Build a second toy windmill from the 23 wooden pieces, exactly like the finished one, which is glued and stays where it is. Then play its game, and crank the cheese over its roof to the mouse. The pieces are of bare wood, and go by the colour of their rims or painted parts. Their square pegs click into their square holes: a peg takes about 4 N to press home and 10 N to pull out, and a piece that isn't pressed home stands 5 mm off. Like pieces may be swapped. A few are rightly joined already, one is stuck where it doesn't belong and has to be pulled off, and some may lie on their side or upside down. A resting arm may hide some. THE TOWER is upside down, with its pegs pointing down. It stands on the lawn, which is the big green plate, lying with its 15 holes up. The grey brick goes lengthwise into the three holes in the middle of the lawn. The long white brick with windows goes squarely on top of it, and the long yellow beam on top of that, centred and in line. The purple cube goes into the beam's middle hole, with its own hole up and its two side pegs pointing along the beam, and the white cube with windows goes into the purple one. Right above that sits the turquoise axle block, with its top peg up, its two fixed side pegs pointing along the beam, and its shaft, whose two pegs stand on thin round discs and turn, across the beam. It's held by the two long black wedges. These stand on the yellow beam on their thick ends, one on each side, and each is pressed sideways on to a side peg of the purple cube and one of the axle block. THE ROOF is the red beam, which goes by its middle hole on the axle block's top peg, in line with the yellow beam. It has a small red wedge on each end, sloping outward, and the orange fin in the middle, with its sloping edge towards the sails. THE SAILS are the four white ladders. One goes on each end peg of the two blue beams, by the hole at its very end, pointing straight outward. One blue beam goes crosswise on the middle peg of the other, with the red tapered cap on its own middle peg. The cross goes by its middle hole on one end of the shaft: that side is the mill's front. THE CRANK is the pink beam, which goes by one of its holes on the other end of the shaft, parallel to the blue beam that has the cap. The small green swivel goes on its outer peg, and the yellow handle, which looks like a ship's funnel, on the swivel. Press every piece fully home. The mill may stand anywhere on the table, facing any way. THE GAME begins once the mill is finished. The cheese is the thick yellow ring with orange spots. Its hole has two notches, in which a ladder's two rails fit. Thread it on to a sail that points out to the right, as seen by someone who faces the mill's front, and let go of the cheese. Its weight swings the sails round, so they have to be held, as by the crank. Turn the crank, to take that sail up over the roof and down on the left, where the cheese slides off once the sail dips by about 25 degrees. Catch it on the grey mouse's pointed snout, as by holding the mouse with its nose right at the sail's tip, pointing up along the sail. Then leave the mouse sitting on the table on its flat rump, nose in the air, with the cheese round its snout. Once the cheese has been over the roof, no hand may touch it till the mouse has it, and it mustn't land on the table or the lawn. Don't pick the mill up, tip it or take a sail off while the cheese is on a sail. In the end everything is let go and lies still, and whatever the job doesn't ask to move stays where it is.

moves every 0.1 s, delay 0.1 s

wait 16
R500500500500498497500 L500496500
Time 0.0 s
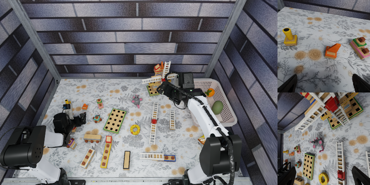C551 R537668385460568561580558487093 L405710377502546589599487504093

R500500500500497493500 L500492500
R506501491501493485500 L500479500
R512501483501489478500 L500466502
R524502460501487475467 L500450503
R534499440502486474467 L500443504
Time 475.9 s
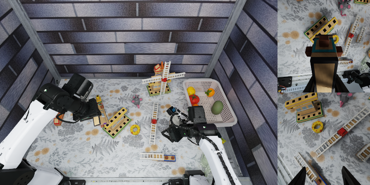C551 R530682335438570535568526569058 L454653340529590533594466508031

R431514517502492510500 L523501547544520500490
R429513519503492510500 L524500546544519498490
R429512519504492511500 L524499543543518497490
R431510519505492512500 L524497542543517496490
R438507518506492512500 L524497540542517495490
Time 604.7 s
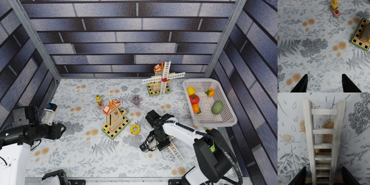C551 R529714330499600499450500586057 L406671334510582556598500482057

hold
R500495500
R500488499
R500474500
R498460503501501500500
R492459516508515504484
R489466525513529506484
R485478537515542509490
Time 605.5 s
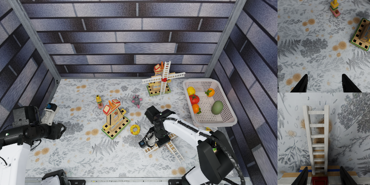C551 R527706333497600503458496591043 L406671334510582556598500482057

R480485551518549512500
R473487565521553516500
R470488574522555519500
R469487579522555523500
R467484582522555526500
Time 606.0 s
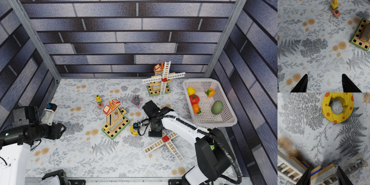C551 R520705349490597522516480597042 L406671334510582556598500482057

R468482580522555530500
R468480579522554532500
R472479572521551534500
R474477568520549535500
R478476559519543534500
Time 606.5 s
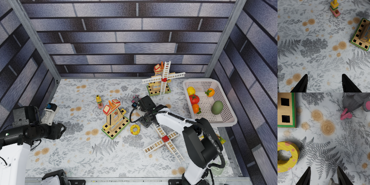C551 R510707369482587545573481565042 L406671334510582556598500482057

R481477552518539533500
R486481543516530526500
R490488536513523520500
R493494529510515513500
R495495525509510509500
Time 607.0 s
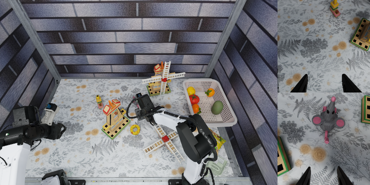C551 R505707380478577560593498537042 L406671334510582556598500482057

R497492521508507506500
R498488518508506504500
R499487515507505503500
R498486514507504503500
R498486514507504503500
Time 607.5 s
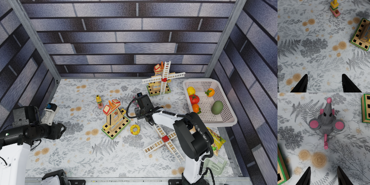C551 R505708382478576561594500534042 L406671334510582556598500482057

R498486514507504503500
R498486514507504503500
R498486514507504503500
R498486514507504502500
R499487513507504502500
R499490510505503501500
R499491509504502501500
R499492507504501501500
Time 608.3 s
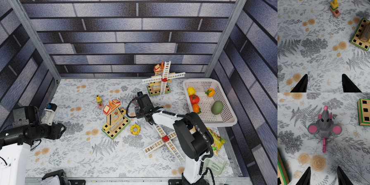C551 R505707384478574564595500532042 L406671334510582556598500482057

R498492507504501501500
R498492507504501501500
R499493506503501501500
R499494506503501501500
R499494506503501501500
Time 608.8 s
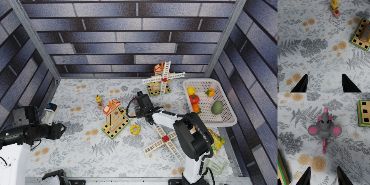C551 R505706384478573565595500532042 L406671334510582556598500482057

R499494506503501500500
R499494505
R500494505
R500494505
R499494505
R499494505
R499494505
R499494505
R498496509504502501500
R497499512504502501500
R495504516504502501500
R494507518503501501500
R494506518503501502500
R496501514503501502500
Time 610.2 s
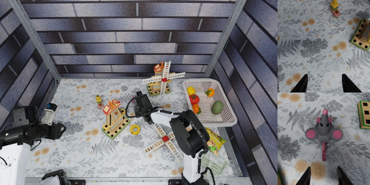C551 R504710388480572566595499531042 L406671334510582556598500482057

R496499513503500502500
R496498512503500502500
R495500512
R496502510
R495502510
